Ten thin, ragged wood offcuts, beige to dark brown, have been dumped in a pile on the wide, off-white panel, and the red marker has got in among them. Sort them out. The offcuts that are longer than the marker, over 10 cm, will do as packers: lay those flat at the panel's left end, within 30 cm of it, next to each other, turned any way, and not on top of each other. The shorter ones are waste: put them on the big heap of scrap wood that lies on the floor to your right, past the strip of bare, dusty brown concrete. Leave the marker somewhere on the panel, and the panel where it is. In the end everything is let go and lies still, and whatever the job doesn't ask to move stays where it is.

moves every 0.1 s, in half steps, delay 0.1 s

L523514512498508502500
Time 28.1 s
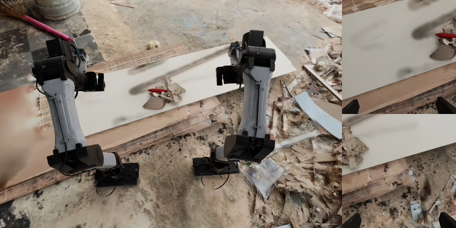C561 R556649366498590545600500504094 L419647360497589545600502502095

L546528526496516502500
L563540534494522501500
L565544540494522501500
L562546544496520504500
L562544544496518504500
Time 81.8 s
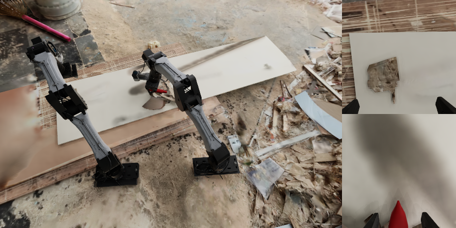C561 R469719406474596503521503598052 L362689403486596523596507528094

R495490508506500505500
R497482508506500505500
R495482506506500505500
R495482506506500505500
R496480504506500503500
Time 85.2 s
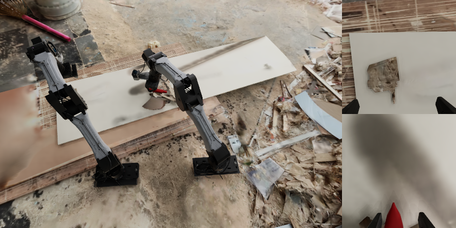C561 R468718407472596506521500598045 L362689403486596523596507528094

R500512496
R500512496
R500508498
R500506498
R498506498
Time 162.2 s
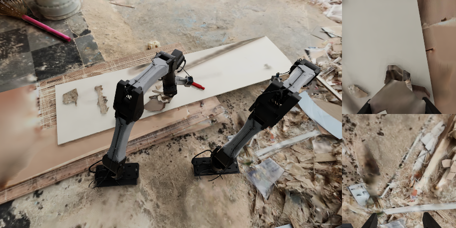C561 R618694359498600499600502498055 L495703390504600509507508401059

R439488509505488494500 L445508509504470498500
R441486511505488494500 L447504511506470499500
R439486511505490494500 L443506509506468499500
R421490509502486496500 L428512502504462500500
R437488506504490496500 L439508507504468500500
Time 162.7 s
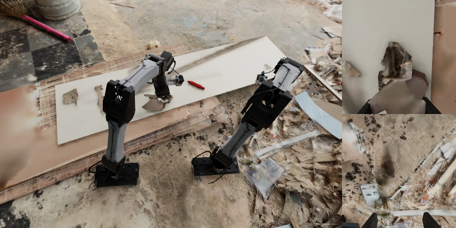C561 R605694362498600499600502508055 L485703388504599509522508403059

R439488507505490494500 L439508509504468500500
R437490506504490496500 L437510506504468500500
R423494505502488496500 L424512501504464500500
R439492505502490496500 L438510503504470502500
R439492505504492496500 L439508505504470500500
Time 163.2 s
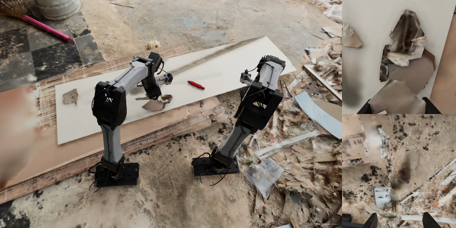C561 R588694366498600499598502522055 L472703387503599510542508410059

R437492505504492496500 L435510504504468500500
R423494505504488496500 L422514499502462502500
R439492505504490496500 L436512500502468502500
R441492505504492496500 L438510501504470502500
R439492505504492496500 L436512498504468502500
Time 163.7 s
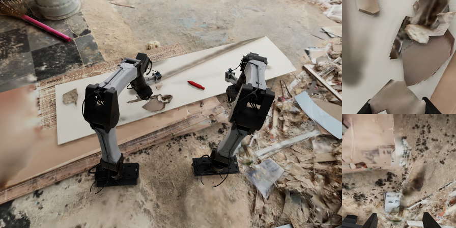C561 R574694369499600499595501533055 L460703385502599511557508418059

R425494505502488496500 L422512497504464500500
R442494503502490496500 L434510502502470502500
R446494503502492498500 L436510500502470502500
R442494503502492498500 L436512498502468500500
R427496506502490498500 L424514493502464500500
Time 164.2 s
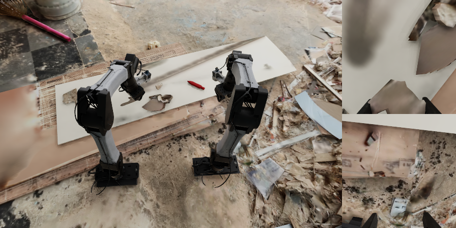C561 R561694372499600499591501542055 L450702384501599513570509429059

R441496505502492498500 L436512496502470500500
R445496507504492498500 L438512497502470500500
R443496511504492498500 L438512497502470500500
R428498516504488498500 L426514493502466500500
R444498515502492498500 L438512495502470500500
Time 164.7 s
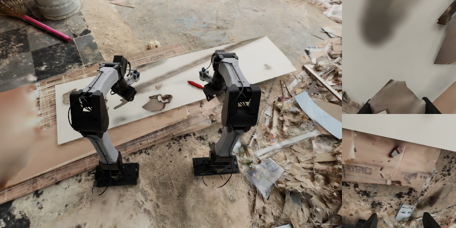C561 R547694374499600499586501552055 L438702382499599514582508443059

R446500517502492498500 L440512495502470500500
R442500519502492498500 L438512495502470498500
R428500522502488498500 L426514491502464498500
R442500515502490498500 L438514493502470498500
R447502513500492498500 L442512493502472498500
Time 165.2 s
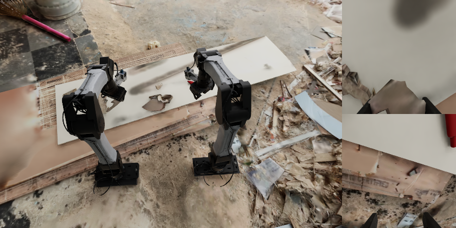C561 R532694378499600500579500561055 L425702381498599515591508460059

R443500513500492498500 L440512495502470498500
R428500518500488498500 L428512492504466496500
R445500509498490498500 L440514493502472498500
R449502508498490496500 L442514493502472498500
R445502507498490496500 L442514495502470496500
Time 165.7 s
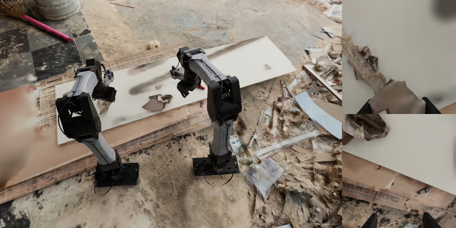C561 R518695381499600502573500569055 L415702379497599516597507475059

R431500514498488496500 L428514492502466496500
R447502507498490496500 L440514493502470498500
R451502508498490496500 L442518495502472498500
R449502506496490496500 L440522497502470496500
R434500514498486496500 L428526496504466496500
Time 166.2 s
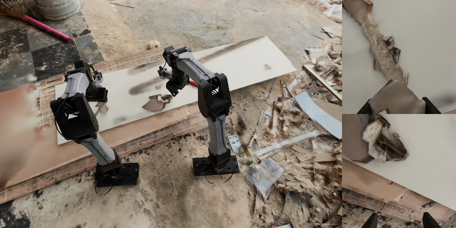C561 R504695384499600502565500576055 L404702377496598517600506492059

R449504508498490496500 L438526497502470496500
R449506504497488494500 L444538499500472496500
R449504506495488493500 L444550499501470494500
R434502514496486496500 L434558498501466494500
R453506504497488494500 L442550497500470496500
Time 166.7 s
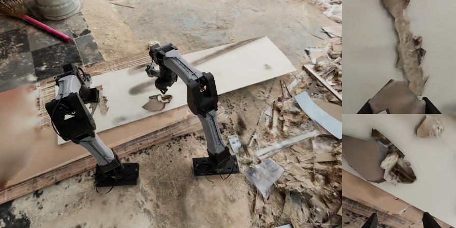C561 R491695388498600502558499581055 L395703376495598520600504508059

R485506491495494493500 L452566496500474496500
R511502487495498492500 L458582496501476494500
R517498493497502494500 L462590495499480494500
R514498499 L466586495496484496500
R514498501 L478560500498490500518
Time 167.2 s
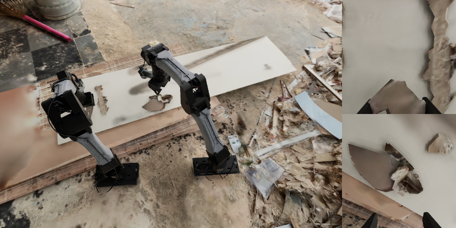C561 R484696388499600501553500585055 L385713375494598520597501523059

R512500503 L486540501500494500518
R510502503 L488532497498494500512
R508502503 L491532493496494498500
R504502502 L493532491496494498500
L493532491496494498500
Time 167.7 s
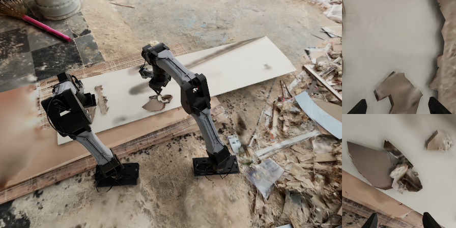C561 R485696388500600500554500584055 L384715376493597521597501525076

L495504484490496497500
L500470482486498495500
L508432483484498497500
L511408485482498496500
L516418481482500496500
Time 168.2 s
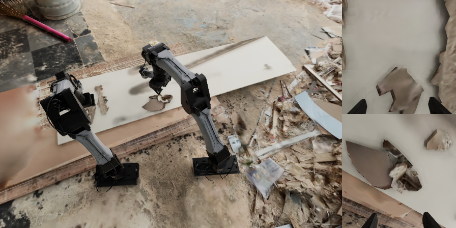C561 R485696388500600500554500584055 L383712375496598517596500527076

L530420479478500496500
L540426477476500496500
L546428484476500496500
L536452483482500496500
L532468481480500496500
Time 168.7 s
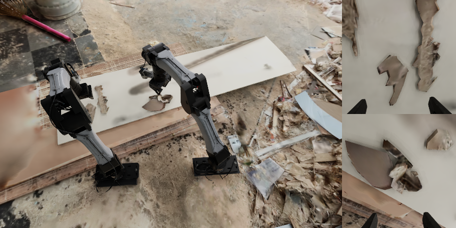C561 R485696388500600500554500584055 L387697376497599511596500527076

L530478481480500496500
L527472490484500499500
L525472494486500501500
L521476492488500501500
L519482492488500501500
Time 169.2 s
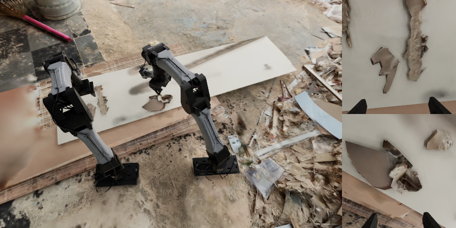C561 R485696388500600500554500584055 L391693376500600506596499527076

L517484491488500501500
L517482493488502501500
L514482495488502501500
L511486493490502501500
L509490491492502501500
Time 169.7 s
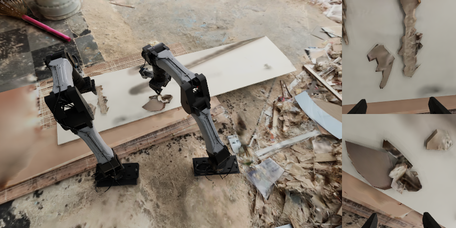C561 R485696388500600500554500584055 L394690377501600502596499528076

L507494489492502501500
L505494490494502501500
L505494492494502503500
L505494494494502503500
L503494494
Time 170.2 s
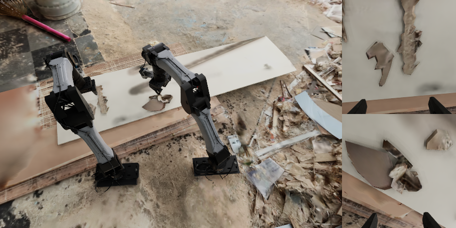C561 R485696388500600500554500584055 L395689376501600500596499527076

L500496496
L498498496
hold
hold
hold
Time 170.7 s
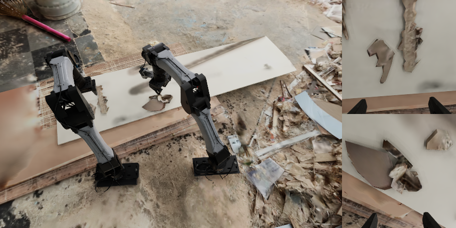C561 R485696388500600500554500584055 L395689375500600498596501527076

hold
R500530500502498498500
R498558498504498496500
R496576498506500497500
R492554503510500499500
R485532515516500505500
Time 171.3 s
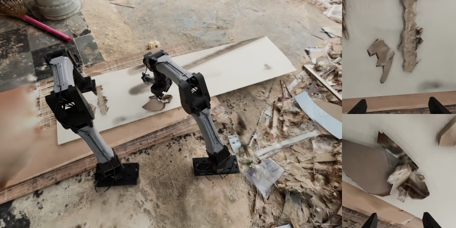C561 R487707386505600497554500584055 L395689375500600498596501527076

R483522515516498505500
R487520509514498505500
R489514507512498503500
R490508505510498503500
R490498503510498503500
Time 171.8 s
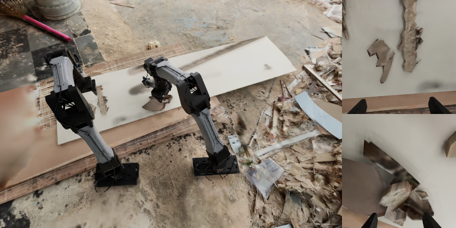C561 R486715388504600501555497584055 L395689375500600498596501527076

R492502499508498503500
R494506497506498503500
R494506497
R494504499506498503500
R494502497
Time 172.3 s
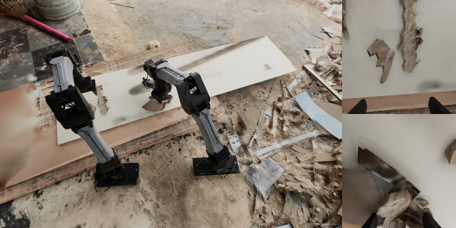C561 R486718388504600502554496584055 L395689375500600498596501527076

R496498498
R496498496
R497496494
R497496494
R497498494
R496498496
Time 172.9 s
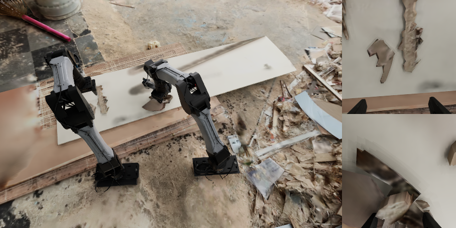C561 R486718389503600503554495584055 L395689375500600498596501527076

R496498496
R496498498
R498498496
R498498498
hold
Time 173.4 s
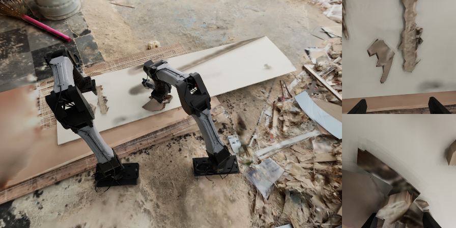C561 R486718389504600505554494584055 L395689375500600498596501527076

R498498498498500500495
R498498498498500502495
R498498500500500502490
R502498502500500502490
R502498502500500500490
R502498502500500500490
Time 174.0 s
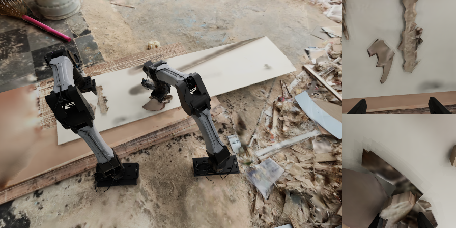C561 R485718388504600505554494584042 L395689375500600498596501527076

R502498502500500500490
R502498502500500500490
R502498502500500500490
R502498502500500500490
R500498502500500500495
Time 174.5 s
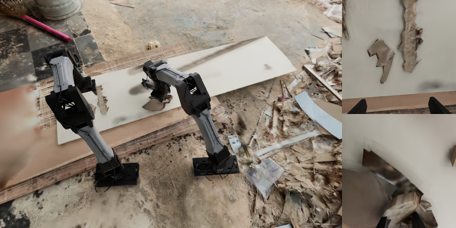C561 R485718388503600505554494584030 L395689375500600498596501527076

R500498502500500500495
R498472500500500500495
R498448500500500500505
R498412500
R500386496
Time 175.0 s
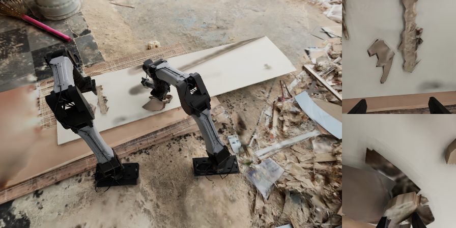C561 R485714389503600505554494584030 L395689375500600498596501527076

R503410490
R509446485
R512480481494500495500
R509492485
R505490492
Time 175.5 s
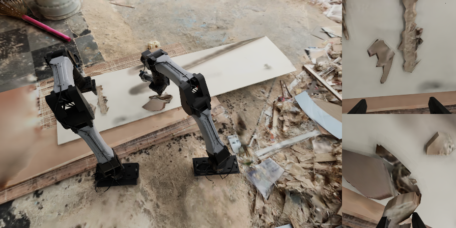C561 R485703389503600505554494584030 L395689375500600498596501527076

R502490496
R500490498
R498492500
R498492502
R498492502
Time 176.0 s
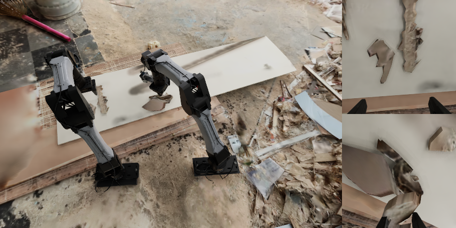C561 R485702388504600503553495584030 L395689375500600498596501527076

R498492502
R498494502
hold
hold
hold
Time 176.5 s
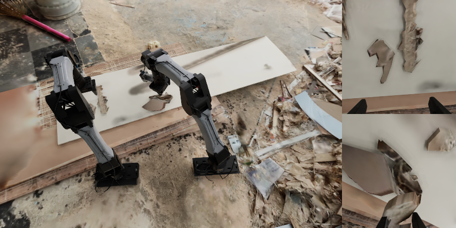C561 R485701388504600504553494584030 L395689375500600498596501527076

R527502494500506500500 L520502504500510500495
R557500487500512500500 L538504507500520500495
R582502479500516502500 L551506509500530498490
R565502492502514502500 L540506502500524498490
R564506498504514504500 L538504497500526500492
R565514494502514502500 L542500500502528500500
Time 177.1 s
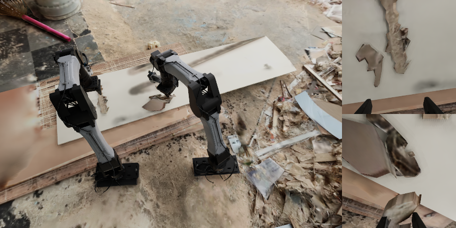C561 R496699384504600504559494581030 L401690378500600498599501516063

R580520481498516502500 L550498500502534500500
R559514489500512502500 L540492500504526500500
R561512493500512502500 L538490499504526500500
R565514490500512502500 L540490500504528500500
R580518479498512502500 L550492500504534500500
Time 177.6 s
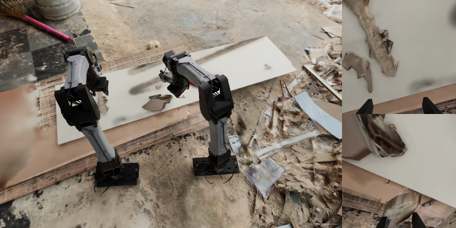C561 R508699381504600505566494574030 L409692380500600497600500499061

R564516484498510502500 L541490496504528500500
R561512487500508502500 L541490496504528500500
R564514486498508504500 L540488498504528500500
R581518475496510502500 L548490500504534500500
R564516482496508502500 L538490497504526500500
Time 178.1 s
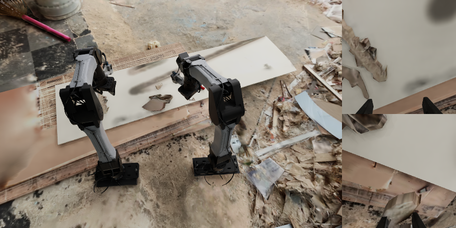C561 R520699378503600506572494569030 L417693381499600497599500484061

R560514481498506502500 L538492497504528500500
R564516480498506504500 L538494497504528498500
R579520473496508504500 L548496500502534498500
R562516479496508502500 L538494497502528500500
R558516481496506504500 L540496500502528500500
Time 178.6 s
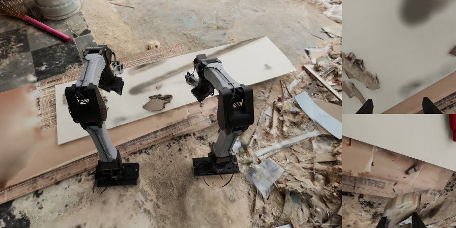C561 R537699374504600505580494560030 L427693383499600498593500464061

R560518477496504504500 L540498502502530498500
R579520471494508503500 L548498504502534498500
R560518477494506501500 L538498503502526498500
R556516479496504504500 L538500505502526498500
R561518473494504503500 L539502508502528500500
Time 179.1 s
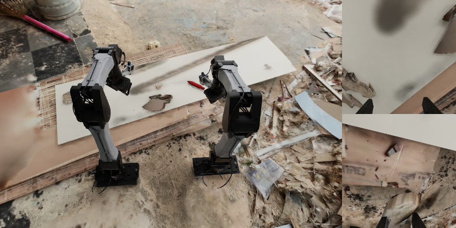C561 R550698371504600505585494553030 L435693384499600499586501449061

R579520469494508503500 L549504510500534500500
R558518475496506504500 L541504510500528500500
R554518475496504504500 L538504507500528500500
R559518473495504506500 L538504505500528500500
R575518470495508506500 L545504508500534500500
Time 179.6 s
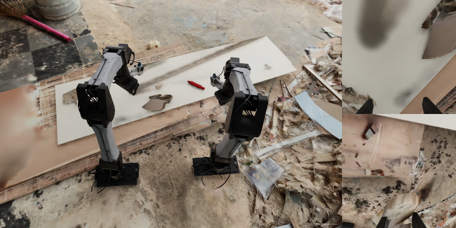C561 R563698368504600505589495546030 L444694386499600500576501435061

R556518475495506506500 L536504507500526500500
R550518476495504506500 L538504505500528500500
R556518477495504506500 L538504505500530500500
R573518472495508506500 L547504508500534500500
R556518479495504506500 L538504505498528500500
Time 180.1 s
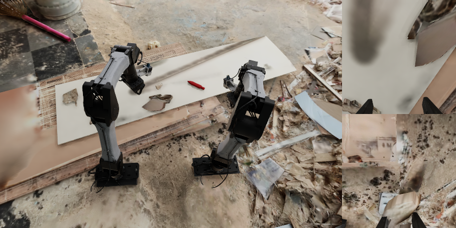C561 R575698364504600504592495539030 L451695388499600501565501424061

R554518485495502506500 L536506503498528500500
R561520487495504506500 L536506501498530500500
R578522483495508508500 L546506502496534500500
R558524483495506508500 L536504499496528502500
R556522483495504510500 L538504497496528502500
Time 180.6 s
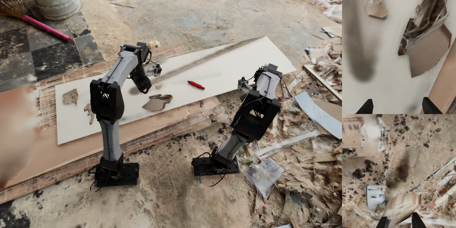C561 R592698359505600504596494528030 L461696391500600503549503413061

R558522483495504510500 L537504495496530502500
R576522481495508510500 L544504500496534502500
R556526481493506509500 L532506497496526502500
R550526480493504511500 L533508495494528501500
R554526477493506511500 L533508495494530501500
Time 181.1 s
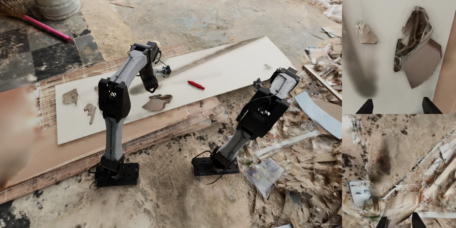C561 R605697356505600505598494520030 L470696393500600503533503406061

R570524476495508512500 L544506502496534502500
R554528477495508512500 L535506495496528502500
R550528478495506512500 L535506493494528503500
R554528477495506512500 L533506493494530503500
R570528476495510512500 L542506500496534504500
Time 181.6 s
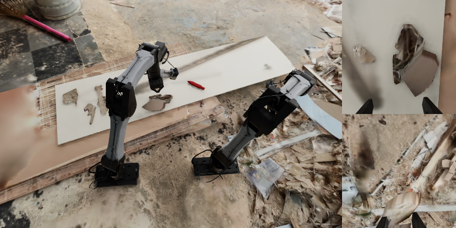C561 R618697353506600504599494513030 L478697395500600504517504402061

R552532477495508512500 L529508493494528503500
R548540474495508514500 L513508487494518503500
R550544474495508516500 L495504486492510503500
R568546476495510514500 L491502487494506503500
R548546476495508514500 L491502489494504501500
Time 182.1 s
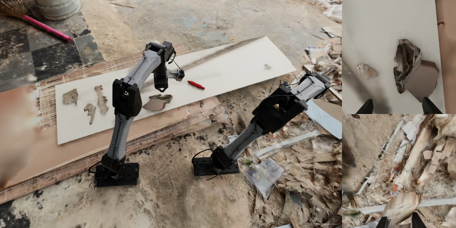C561 R633698350506600503600494505030 L485698396500600504504504400061

R540560475495508514500 L493504489494502501500
R538572477495508516500 L495504492
R554584479497510514500 L495504493
R550604478497514514500 L496504496
R538614477497514512500 L498504498
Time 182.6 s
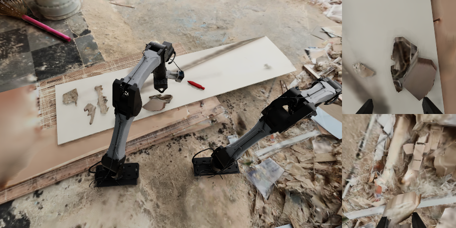C561 R644704346504600502600496497030 L484698395499600502502502400061

R531614487499514510500
R525614492499514508500
R519620492499512508500
R511610491499510508500
R503600488499506508500
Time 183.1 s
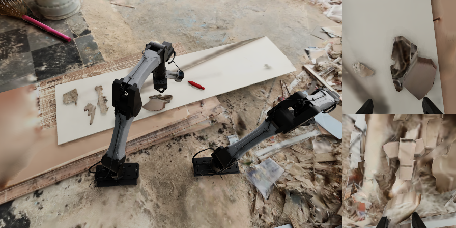C561 R651718345504600501599497490030 L484698395499600502503502400061

R497578488499504510518
R493562489499504510518
R489558487497504510512
R485556487497504512500
R483554486497502514500
